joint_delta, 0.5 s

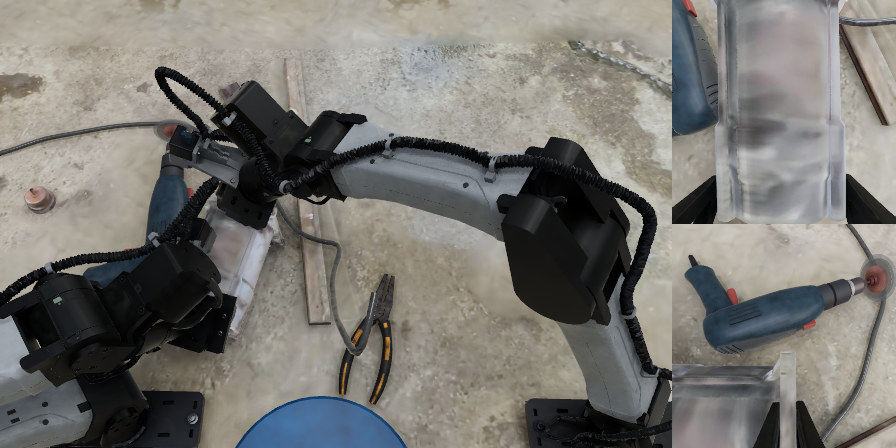R joints 58 125 103 -29 -9 -14, 275 190 120, 19 60 -77, 97 -26 3, 11. L joints -53 37 27 -57 -17 -34, 133 215 94, 46 -14 -87, -26 -96 1, 85. Camera -107 26 775, 47 2 -88, 2 -100 -1

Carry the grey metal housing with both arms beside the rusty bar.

R499502499507500499489 L507498500511493512460
